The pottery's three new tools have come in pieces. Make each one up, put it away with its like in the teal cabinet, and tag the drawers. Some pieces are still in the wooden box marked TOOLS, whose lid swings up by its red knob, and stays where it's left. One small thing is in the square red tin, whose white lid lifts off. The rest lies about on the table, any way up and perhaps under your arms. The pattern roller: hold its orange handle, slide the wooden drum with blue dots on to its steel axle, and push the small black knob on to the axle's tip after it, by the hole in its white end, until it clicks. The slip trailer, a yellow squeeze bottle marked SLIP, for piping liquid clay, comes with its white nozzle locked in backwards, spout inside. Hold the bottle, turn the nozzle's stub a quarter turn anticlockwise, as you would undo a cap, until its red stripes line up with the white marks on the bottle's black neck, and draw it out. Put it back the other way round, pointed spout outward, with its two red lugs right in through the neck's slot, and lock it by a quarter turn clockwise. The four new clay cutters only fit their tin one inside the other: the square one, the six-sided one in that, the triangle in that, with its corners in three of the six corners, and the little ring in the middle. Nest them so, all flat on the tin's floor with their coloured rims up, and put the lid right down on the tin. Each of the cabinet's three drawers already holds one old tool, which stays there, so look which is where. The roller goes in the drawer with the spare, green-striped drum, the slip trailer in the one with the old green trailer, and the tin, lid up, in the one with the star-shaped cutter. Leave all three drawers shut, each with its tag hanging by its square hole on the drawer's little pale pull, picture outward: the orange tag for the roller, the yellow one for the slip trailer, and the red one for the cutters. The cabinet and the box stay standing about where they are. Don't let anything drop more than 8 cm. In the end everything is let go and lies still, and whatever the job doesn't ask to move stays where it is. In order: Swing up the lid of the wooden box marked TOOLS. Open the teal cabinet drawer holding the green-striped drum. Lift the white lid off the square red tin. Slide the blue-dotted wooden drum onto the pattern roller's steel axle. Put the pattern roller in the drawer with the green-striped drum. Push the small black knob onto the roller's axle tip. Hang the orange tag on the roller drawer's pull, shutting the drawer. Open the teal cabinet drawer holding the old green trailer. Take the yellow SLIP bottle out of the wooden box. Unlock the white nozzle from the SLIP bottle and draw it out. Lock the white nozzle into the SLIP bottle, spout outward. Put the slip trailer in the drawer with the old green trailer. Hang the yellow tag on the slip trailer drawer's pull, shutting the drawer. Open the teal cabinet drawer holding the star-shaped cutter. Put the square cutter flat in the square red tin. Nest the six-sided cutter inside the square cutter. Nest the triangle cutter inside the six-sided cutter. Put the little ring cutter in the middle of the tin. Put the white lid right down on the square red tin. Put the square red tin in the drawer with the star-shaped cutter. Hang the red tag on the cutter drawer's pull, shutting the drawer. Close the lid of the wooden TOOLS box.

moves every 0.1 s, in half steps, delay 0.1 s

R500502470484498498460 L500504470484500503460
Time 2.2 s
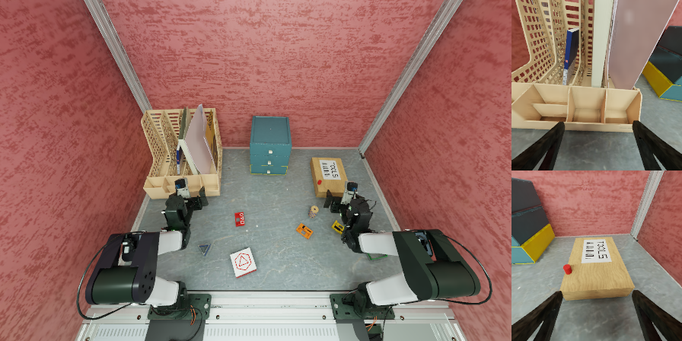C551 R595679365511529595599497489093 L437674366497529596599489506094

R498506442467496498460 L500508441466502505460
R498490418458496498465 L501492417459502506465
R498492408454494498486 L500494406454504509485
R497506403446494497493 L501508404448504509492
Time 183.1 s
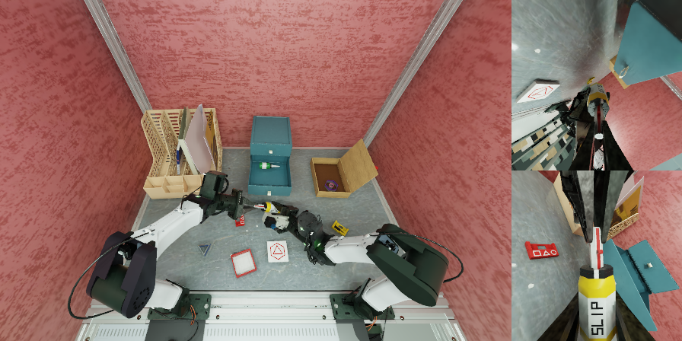C551 R519673345437522574536424554038 L505663340587547515518442579012

R489490494501494503490 L499498491513508500490
R491490495501494503490 L495496490511508500490
R491490495 L491494488508506501490
R492490497 L488490491506504500490
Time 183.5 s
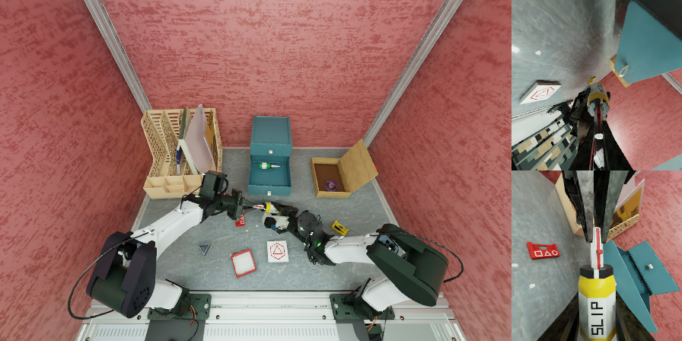C551 R518673345436522573535423554038 L504663339587547514520439577012

R496490501 L488488493
R499490502 L491488495
R501490504 L495488496
R504490508503506503490 L496488499
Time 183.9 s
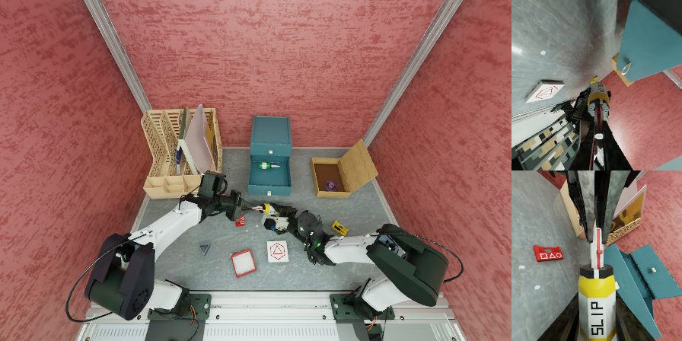C551 R517673344433523571533424556038 L503663338587547512522439576012

R505492508503506503490 L496488499
R507494509502508501490 L497488501
R509498510500508500490 L495490502
R511500510500508500490 L495492502
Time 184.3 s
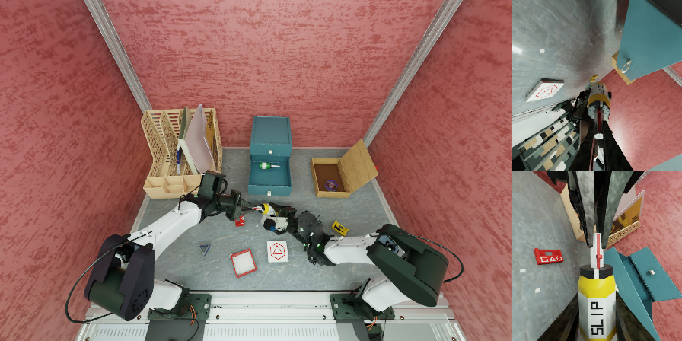C551 R516672343432521570534424555038 L503662337588546512523438575012

R511504510500508500490 L497496501
R512506509499508497490
R510508508499506497490
R511510506497506497490
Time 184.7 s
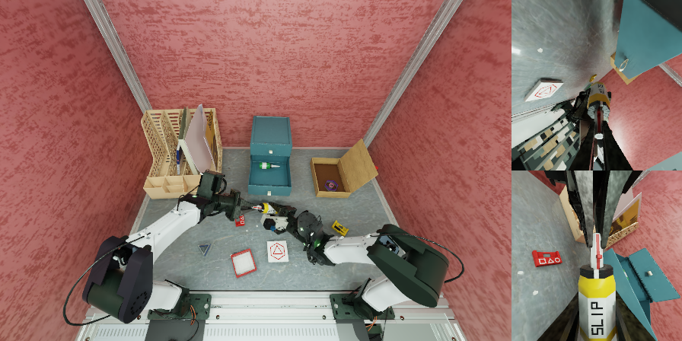C551 R516671344432519571534423554038 L503661338588546513522437575012

R511510506497506497490
R511510506497506497490
R511510506497506497490 L492500497
R509510505 L486500493
R508510503 L480496491
R506512500 L476496491
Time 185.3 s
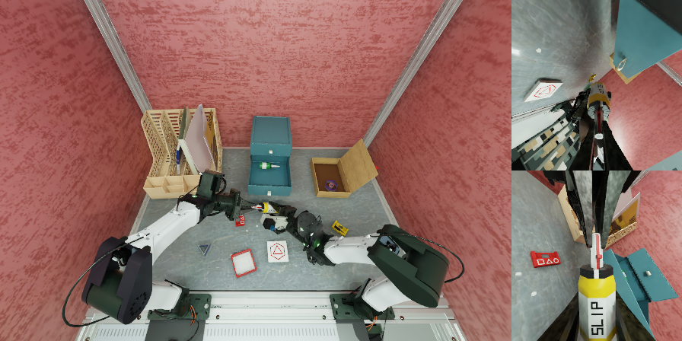C551 R516670344432519571535423554038 L503661338588546513522436574012

R510518502495502496490 L474498488495502502490
R514520503495504496490 L472500490493502502490
R515522506495504496490 L463494491495500502490
R518520509495506496490 L456488492495498502490
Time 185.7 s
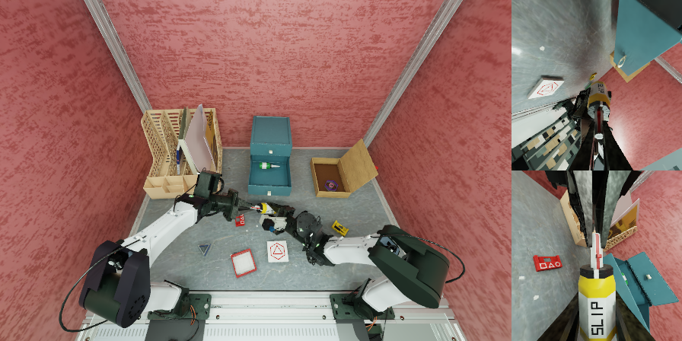C551 R514669342430518569534423554038 L501660336589545511523436574012

R521522512496510494490 L453486495497496503490
R526524516494512493490 L442480500499494504490
R534530517494514493490 L434474506499492502490
R539536521492516493490 L442480508501490504490
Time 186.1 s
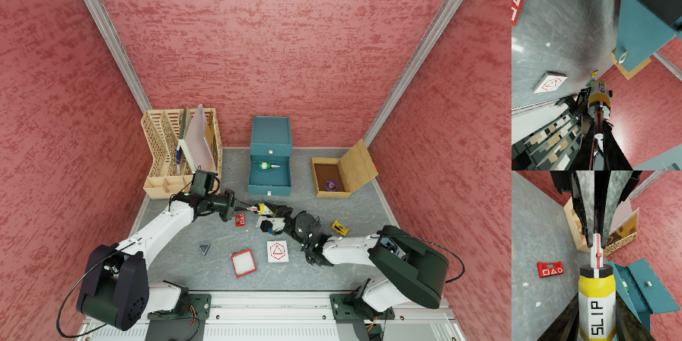C551 R510667341427515566533423554038 L498657335589544509524437574012

R549544524491520490490 L450488509501490504490
R554552526487524489490 L457494512500488506490
R557556530486526486490 L461496513500488506490
R559556530486526486490 L462498516500486506490
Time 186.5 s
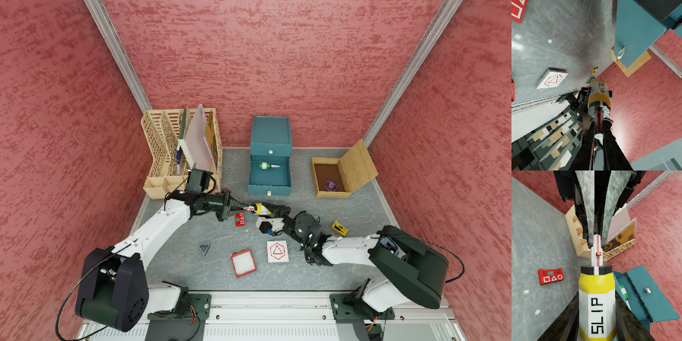C551 R508664340424512564533422554038 L496655334590543508524436573012

R559556532486526486490 L464498517500486506490
R559556532486526486490 L464498517500486506490
R559558532486526486490 L464498517500486506490
R559556532486526486490 L464498517500486506490
R559556532486526486490 L464500517500486506490
R559558532486526486490 L464500517500486506490
R559556532486526486490 L464500517500486506490
R559558532486526486490 L464498517500486506490
R559558532486528486490 L472502524502484507490
R559556532486528486490 L483504530502482507490
R559558532486526486490 L493508531502482505490
R559556532486526486490 L502512530502484505490
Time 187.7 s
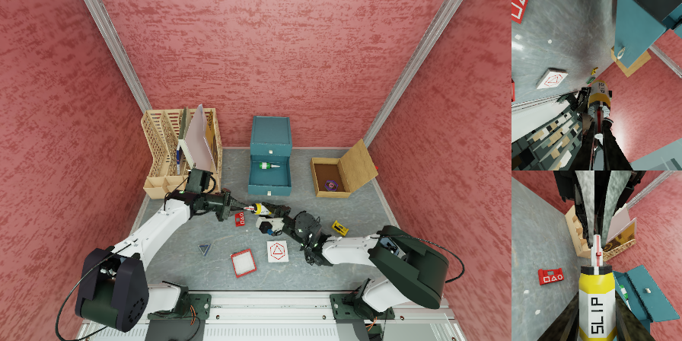C551 R508664340424512564533423554038 L496655334590543508524436573012

R554556526486524486490 L505518527501486504490
R549556522488522487490 L509522522498488506490
R544554518488520485490 L513528517496490505490
R539552514488518485490 L518530515494492504490
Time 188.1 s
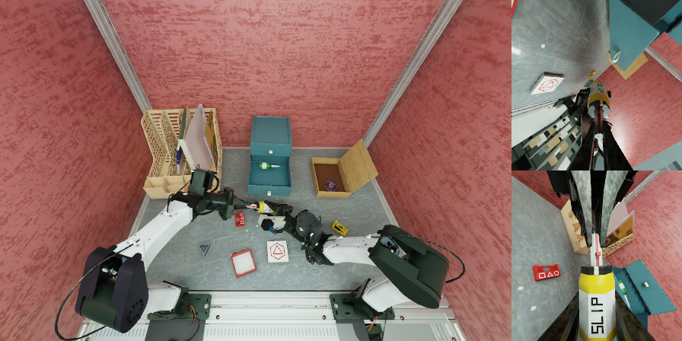C551 R511665342427513567535423553038 L499656336589544512522435572012

R534548512490514488490 L519532513495492502490
R525540507491510490490 L518528509495494502490
R499516496495498496490 L522524504
R472492483501488503490 L526524499
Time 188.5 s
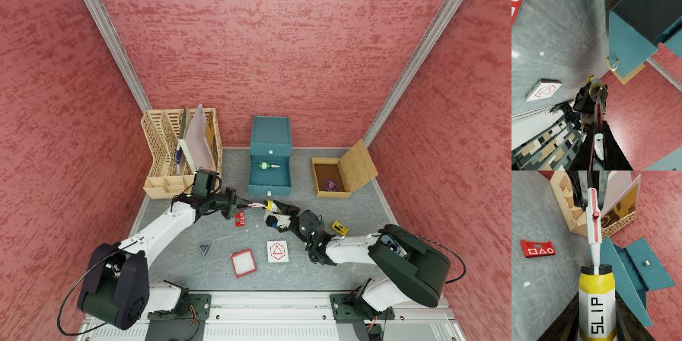C551 R521673347439522576537423552038 L500659339587546517520435574012

R466486481502484505490 L527524497494504498490
R465484481504482506490 L527524495494504498490
R464480482504482508490 L529520496496506499490
R464476482505482508490 L528516493499506497490
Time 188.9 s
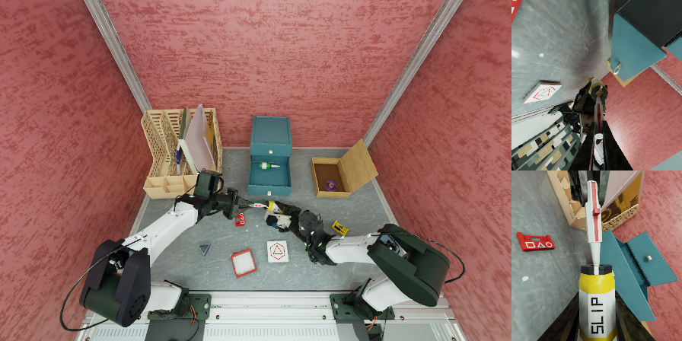C551 R522675347442525577537424553038 L501661339587547517519437575012

R464470482507482509490 L526512493499508496490
R464468482507482509490 L526510493501508496490
R464468482507482509490 L526508493501508496490
R464468482507482509490 L525508494501508496490
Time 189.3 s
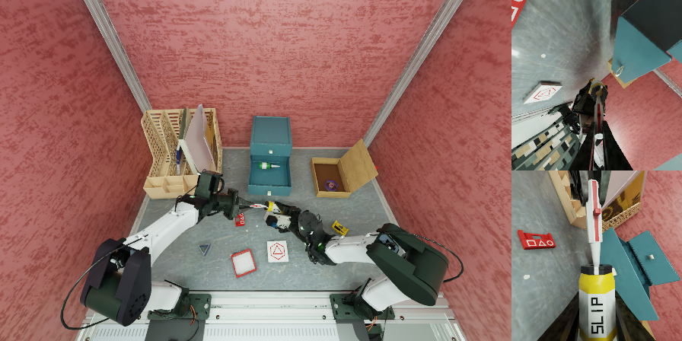C551 R523676347442526577536424553038 L501662339586547517519438576012

R466468483507482509490 L525508494501510496490
R466468483507482509490 L525508494501510496490
R464468482507482509490 L526508493501510496490
R466468483507482509490 L526508493501510496490
R466468483507482509490 L526508493501510496490
R466468483507482509490 L525508494501510496490
R464468482507482509490 L525508494501510496490
R464468482507482509490 L526508493501510496490
R464468482507482509490 L517504489501510496490
R464466482509482510490 L508502484501512498490
R466466483509482510490 L499498480501512498490
R465466485509482512490 L492492480501512496490
R470464489509484512490 L489488483501510496490
R477466494509488510490 L488484487501508496490
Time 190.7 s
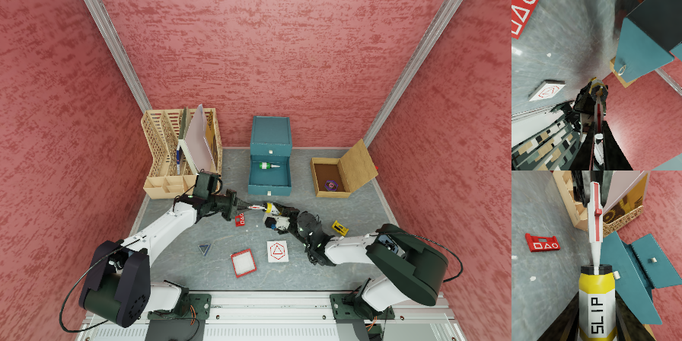C551 R520676345439526575535424555038 L499661338587548515520439577012

R484472496508492507490 L486484491503508497490
R491478501506496507490 L485484494503506499490
R497484503505498504490 L487486495503506499490
R502490505 L486488497
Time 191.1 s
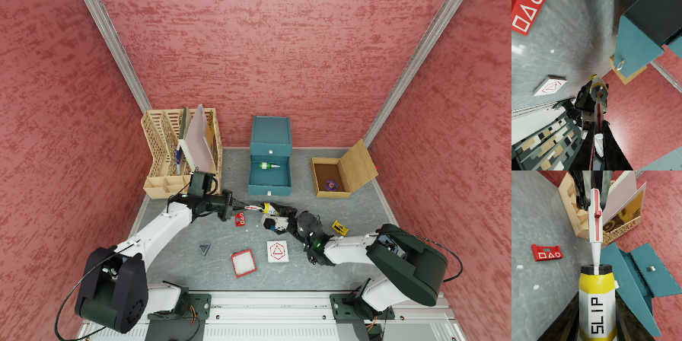C551 R517673344434522572534424555038 L496659336588546514520438576012

R508498507 L484492498
R532522518495516492490 L482488496
R537528522493520491490 L480492497
R535528519493518491490 L480492497
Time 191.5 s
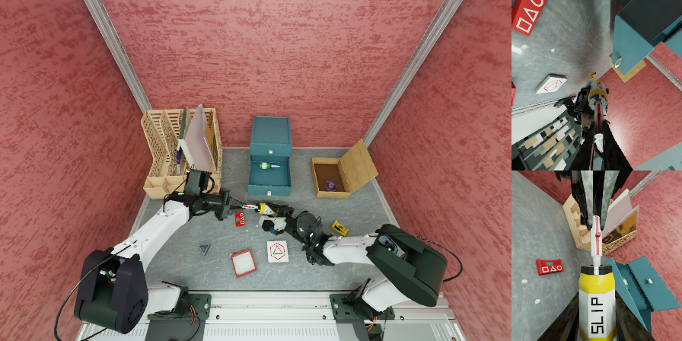C551 R513668342427516567534423555038 L494657336588545513521437575012

R532528516493516491490 L482492496
R529526513493514491490 L483490494
R521522508494510493490 L484488492
R510518502495506496490 L488490491
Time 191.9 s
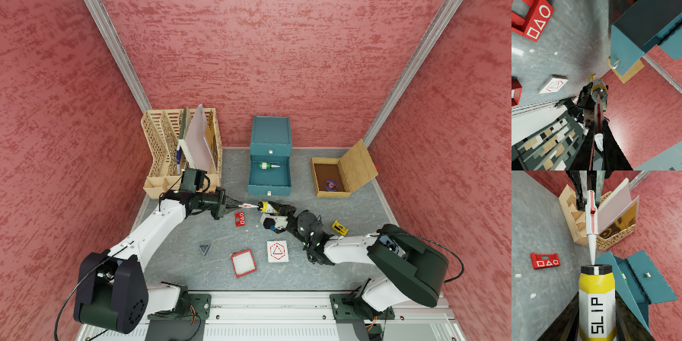C551 R516670344432518571535423554038 L491656337587546515521437575012

R504514499 L496492492
R501510498 L502494490
R499508497 L505492491
R497506497 L505492493
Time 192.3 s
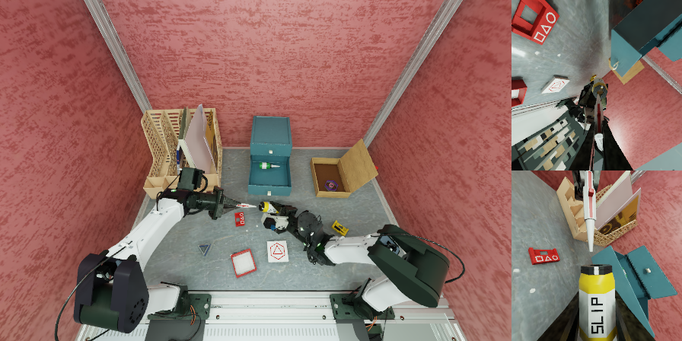C551 R517671344434520572535423554038 L489656337587547515521438575012

R497504497 L505490493
R496504499 L504492495
L504494495
L503498497
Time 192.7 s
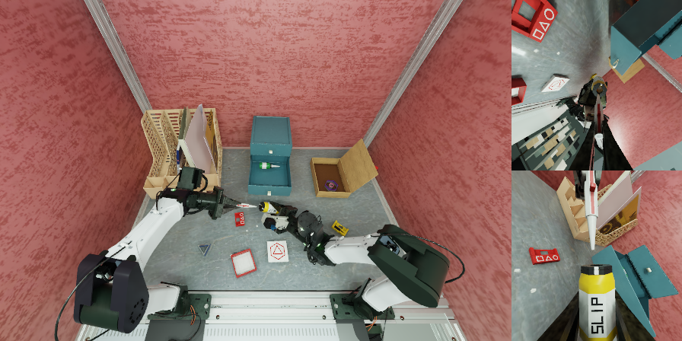C551 R517671344434520572535424554038 L489655336587547514522437575012

hold
hold
hold
hold
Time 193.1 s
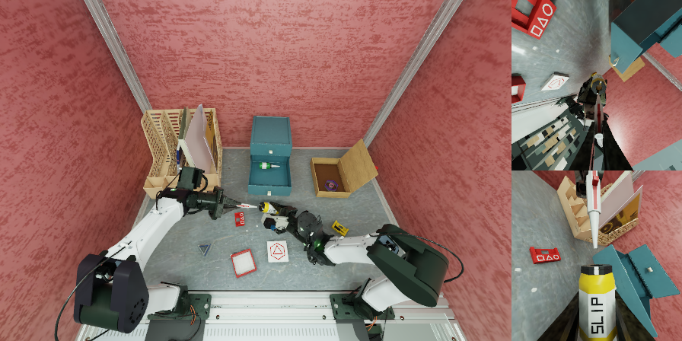C551 R517672344434521572535424554038 L490654336588546513522437575012

hold
R500496500
R510512497487506502490
R519526494471512502490
R531534492458518504490
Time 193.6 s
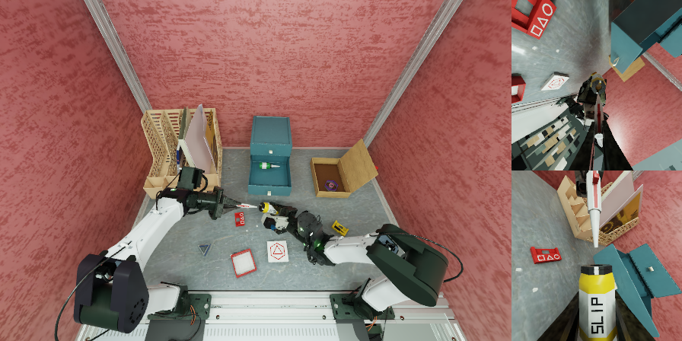C551 R517673344434523572536425556038 L490654336588546513522437575012

R539530491453524506490
R542522490452528510490
R545520489452530510490
R545522489452532510490
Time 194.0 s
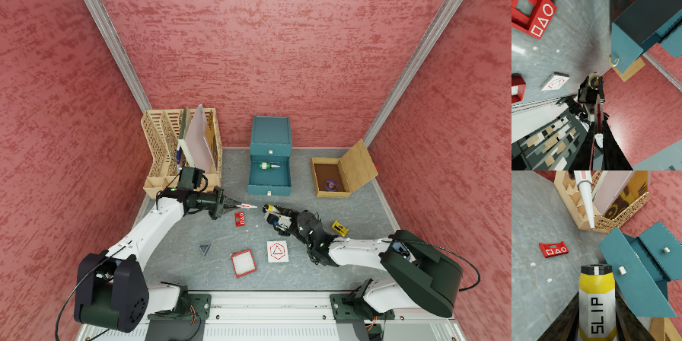C551 R522677342440535572544440567038 L490654336588546513522438575012

R544518491454534509490
R543514492456536509490
R542508496458536510490
R542506496460538511490
